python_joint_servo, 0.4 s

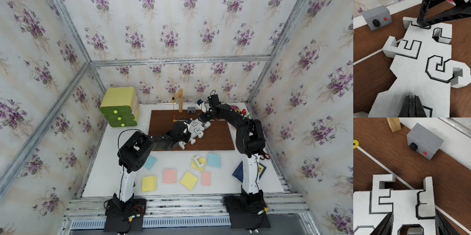R joints 13 126 100 -33 -12 -20, 524 -146 85, 46 32 -83, 59 -81 2, 53. L joints -39 120 68 17 -3 -1, 424 -38 54, 66 -49 -57, -60 -80 0, 7. Camera -124 35 866, 64 0 -77, -2 -100 -2
right.servo_j([0.219, 2.199, 1.752, -0.570, -0.214, -0.346])
right.gripper.move(0.053)
left.servo_j([-0.686, 2.093, 1.179, 0.299, -0.045, -0.022])
left.gripper.move(0.007)

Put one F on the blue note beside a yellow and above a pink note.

right.servo_j([0.195, 2.330, 1.940, -0.610, -0.275, -0.384])
right.gripper.move(0.054)
left.gripper.move(0.006)
